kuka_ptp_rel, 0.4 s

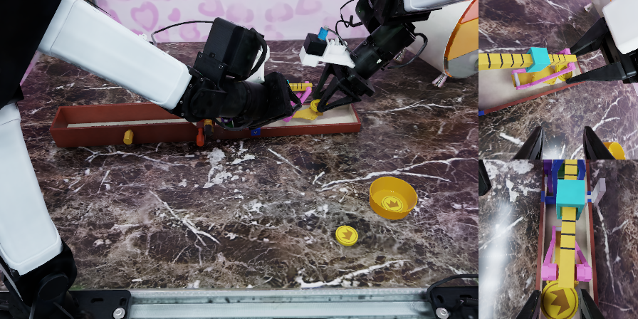R joints 12 123 92 -51 -40 -78, 398 -106 65, -5 64 -77, 100 6 -2, 33. L joints -44 98 50 15 5 -43, 324 -28 107, 53 -63 -56, -27 -75 60, 37. Camera -219 45 540, 70 1 -72, 0 -100 -2

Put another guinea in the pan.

R: PTP_REL {A1 1.77, A2 0.52, A3 -0.22, A4 2.18, A5 0.27, A6 2.17}
R: GRIP(27.0)
L: GRIP(36.9)
